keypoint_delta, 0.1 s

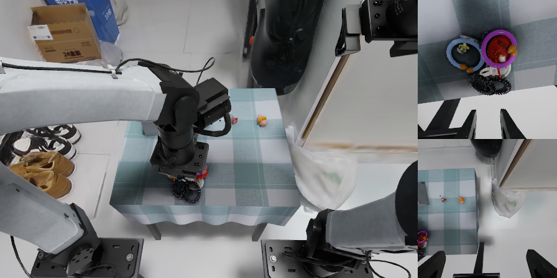R 269 250 375, 2 89 46, 100 -1 -3, 92. L -58 487 266, -1 100 2, 98 1 -20, 29. Camera 571, 0 80 60, 100 0 0

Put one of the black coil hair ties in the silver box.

L501504498497499497506500495
